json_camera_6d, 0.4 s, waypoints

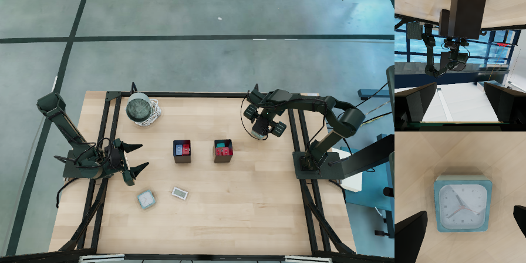R 297 -23 1109, 0 40 92, -80 -55 24, 79. L -210 91 916, 92 -33 22, -40 -77 49, 80. Camera 1056, 1 -41 -91
{"right": {"position": [0.297, -0.023, 1.109], "rotation": [-0.597, 0.737, -0.317, -0.802, -0.548, 0.236], "gripper": 0.079}, "left": {"position": [-0.210, 0.091, 0.916], "rotation": [-0.005, 0.540, 0.841, -0.399, -0.773, 0.494], "gripper": 0.080}}

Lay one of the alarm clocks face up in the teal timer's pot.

{"right": {"position": [0.307, -0.021, 1.112], "rotation": [-0.629, 0.709, -0.318, -0.777, -0.579, 0.248], "gripper": 0.080}, "left": {"position": [-0.210, 0.091, 0.916], "rotation": [-0.007, 0.539, 0.842, -0.397, -0.774, 0.493], "gripper": 0.080}}
